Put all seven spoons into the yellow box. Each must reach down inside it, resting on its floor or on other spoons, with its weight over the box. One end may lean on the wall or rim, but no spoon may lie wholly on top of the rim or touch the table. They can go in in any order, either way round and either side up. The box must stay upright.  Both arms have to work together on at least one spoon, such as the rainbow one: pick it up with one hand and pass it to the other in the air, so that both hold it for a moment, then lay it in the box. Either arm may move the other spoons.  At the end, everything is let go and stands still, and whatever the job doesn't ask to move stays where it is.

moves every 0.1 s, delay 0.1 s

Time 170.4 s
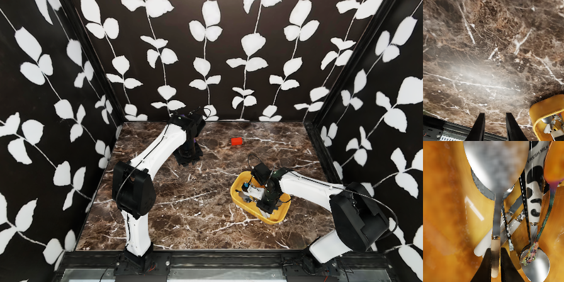C551 R559714330501600498557501582010 L479682362501600502590498544025

R499498500
R498499501
R498499501
R498499501
R498499501
R498499501
R499499501
R499499502
R499499502
hold
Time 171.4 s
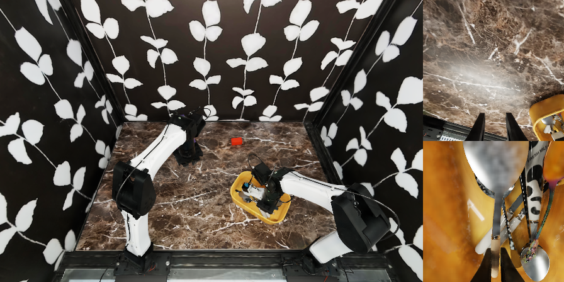C551 R559714330500600498557501582010 L479682362501600502590498544025

hold
hold
hold
R500500500500500500515
R500500500500500500515
R500500500500500500511
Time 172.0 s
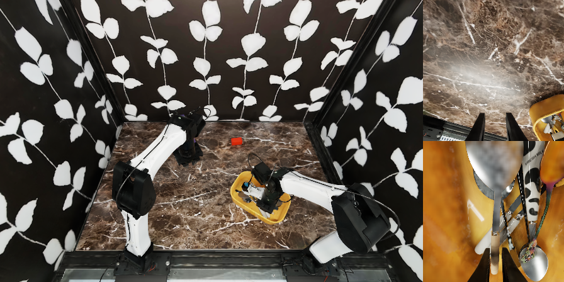C551 R559713330500600499557501582018 L479682362501600502590498544025

hold
hold
hold
R500495500
R500489500
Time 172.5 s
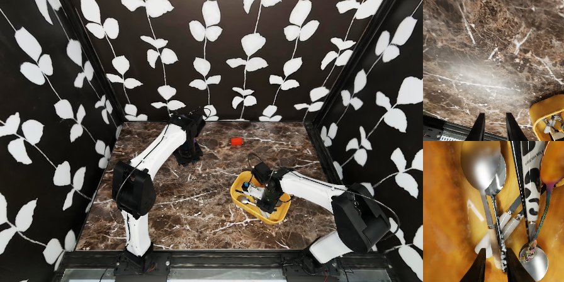C551 R559713330500600499557501582024 L479682362501600502590498544025

R500474500
R501461499
R502453497
R504453493498500498500
R507466490496500497500
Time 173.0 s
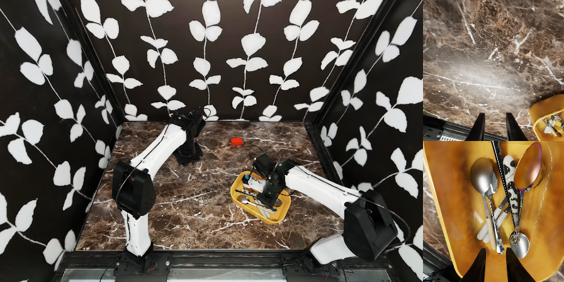C551 R557700333497600503557499582024 L479682362501600502590498544025

R508478488495500496500
R508491489495500496500
R506497491496500497500
R505500495497501498500
R503500497
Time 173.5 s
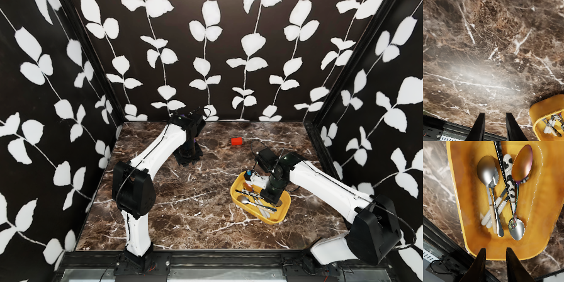C551 R559692331499600500557501582024 L479682362501600502590498544025

R502500499
hold
hold
hold
hold
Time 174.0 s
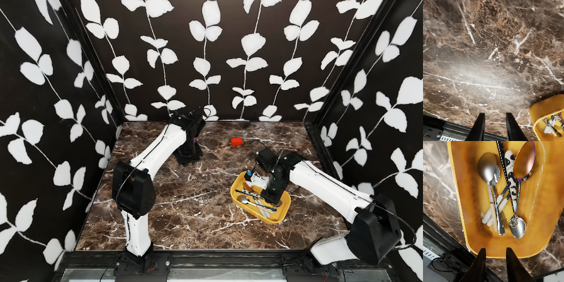C551 R559692330500600499557501582024 L479682362501600502590498544025

hold
hold
hold
hold
hold
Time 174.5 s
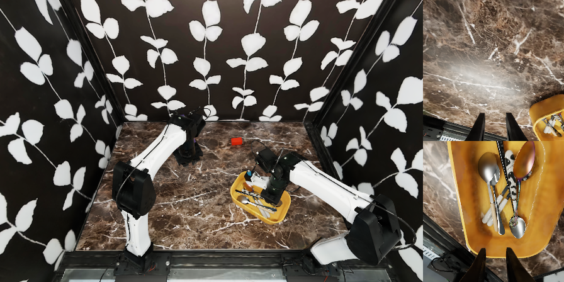C551 R559692330500600499557501582024 L479682362501600502590498544025

hold
hold
hold
hold
hold
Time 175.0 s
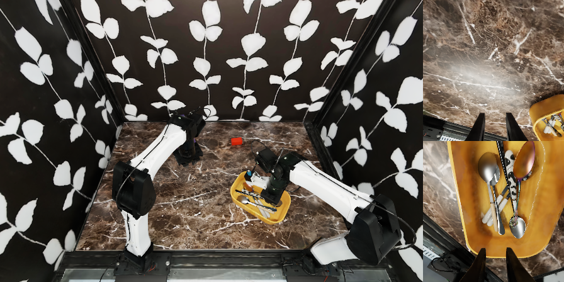C551 R559692330500600499557501582024 L479682362501600502590498544025

done
